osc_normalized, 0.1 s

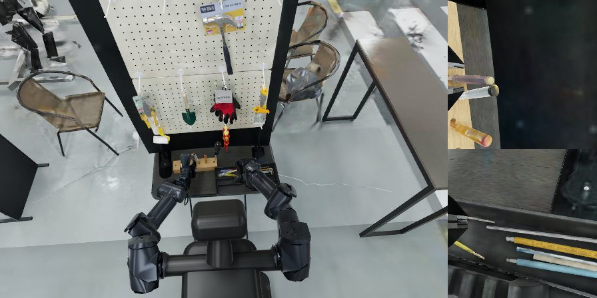R 598 -120 56, 33 16 -93, -91 -19 -36, 3. L 631 151 113, 85 -10 -52, -12 -99 -1, 21. Camera -159 -25 1448, 55 -1 -84, -6 -100 -3

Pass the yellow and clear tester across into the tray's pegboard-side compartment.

[-0.003, 0.005, 0.001, 0.027, 0.014, -0.012, 1.00, 0.015, 0.002, -0.007, 0.000, 0.000, 0.000, 0.61]
